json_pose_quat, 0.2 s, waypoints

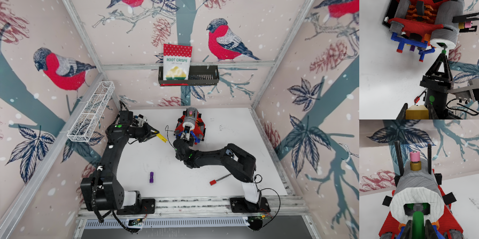R 378 13 191, 97 -24 -7, -25 -97 -6, 13. L 320 195 252, 36 -70 -62, 12 -63 77, 19. Camera -124 54 897, 64 1 -77, -1 -100 -2
{"right": {"position": [0.378, 0.013, 0.191], "rotation": [0.062, 0.723, -0.113, 0.679], "gripper": 0.013}, "left": {"position": [0.320, 0.195, 0.252], "rotation": [0.412, 0.890, 0.132, 0.142], "gripper": 0.019}}

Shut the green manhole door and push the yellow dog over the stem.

{"right": {"position": [0.380, 0.016, 0.178], "rotation": [-0.042, 0.702, -0.207, 0.680], "gripper": 0.000}, "left": {"position": [0.321, 0.195, 0.252], "gripper": 0.006}}
